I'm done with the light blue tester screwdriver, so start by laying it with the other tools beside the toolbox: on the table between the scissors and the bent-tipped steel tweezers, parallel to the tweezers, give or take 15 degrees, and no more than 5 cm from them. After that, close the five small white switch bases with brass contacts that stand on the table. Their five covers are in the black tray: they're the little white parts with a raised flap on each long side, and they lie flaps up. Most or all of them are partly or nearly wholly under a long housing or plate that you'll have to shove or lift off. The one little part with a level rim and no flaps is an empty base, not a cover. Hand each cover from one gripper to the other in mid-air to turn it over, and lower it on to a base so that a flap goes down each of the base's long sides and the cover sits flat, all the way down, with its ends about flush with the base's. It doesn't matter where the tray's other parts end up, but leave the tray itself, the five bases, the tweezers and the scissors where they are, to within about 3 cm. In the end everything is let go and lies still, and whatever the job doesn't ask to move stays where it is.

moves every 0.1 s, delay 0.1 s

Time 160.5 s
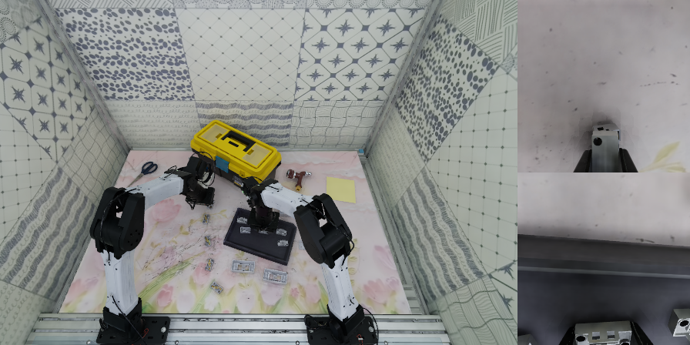C550 R503717360500600498598499478035 L449714390519594529596488476020

L501508499508498511490
L500509499505498508490
L499510499502499505490
L499510499501499503490
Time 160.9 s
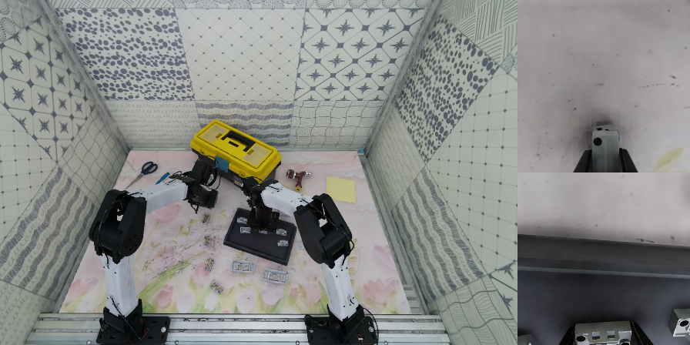C550 R503717360500600498598499478035 L450714390512593536597497475020

L499510499
L499510499
L499510499500499503490
L499510499500499503490
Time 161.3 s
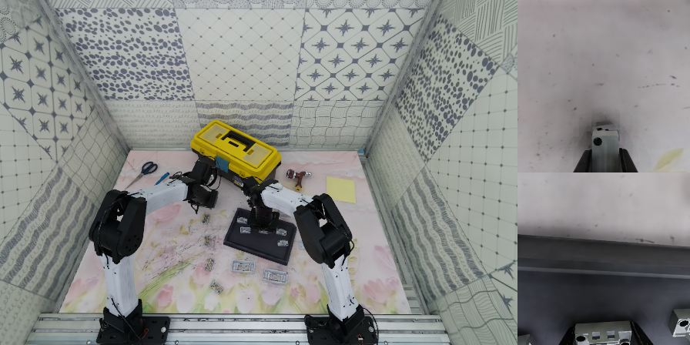C550 R503717360500600498598499478035 L450714390512592536597497476020

L499510499
L499510499500499503490
L499510499500499503490
L499510499500499503490
L499510499500499503490
L499510499500499503490
L499510499500499503490
L499506499500499503490
L499503499500499503490
L499500499500499503490
L499496499500499503490
L499493498500499503490
L499490498500499503490
L499487497
L499485497
L500485498
L501483502
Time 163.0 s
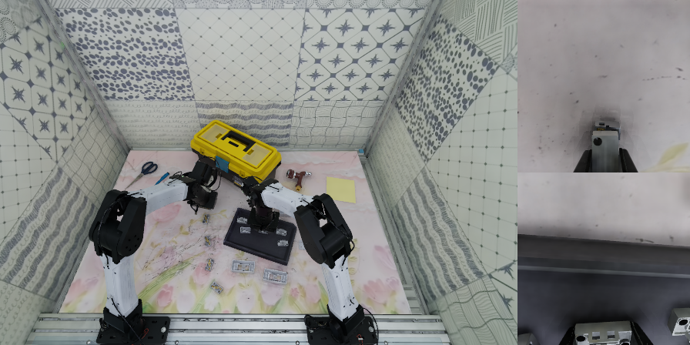C550 R503717360500600498598499478035 L449715389510594534597498476020

L502482504503499501490
L503482505504499500490
L503482505504499500490
L503482505504500500490
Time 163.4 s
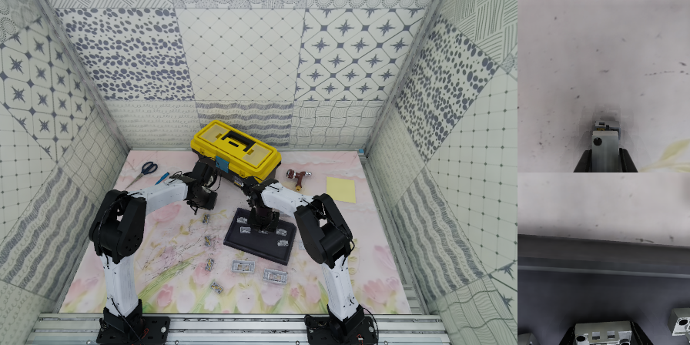C550 R503717360500600498598499478035 L449715388509594533597499476020

L503483505504500500490
L503485505504500500490
L501491503
L500497501
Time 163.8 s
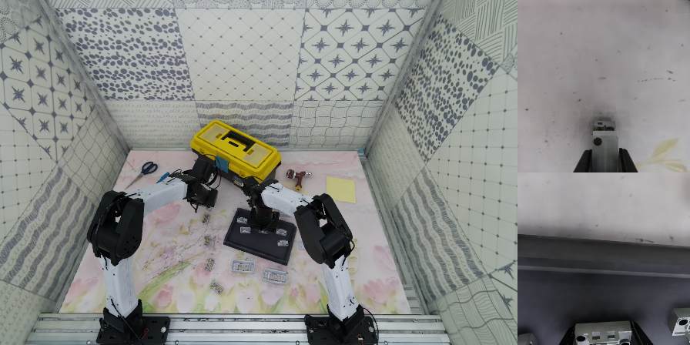C550 R503717360500600498598499478035 L450710390510593537597499476020

L499502499
L500502499
L500502499
L500502499
L500502499
L500502499
L500502499
L500502499
L500502499
L497500497496500497490
L495498494493500493490
L493496493491501490490
L493494494492501489490
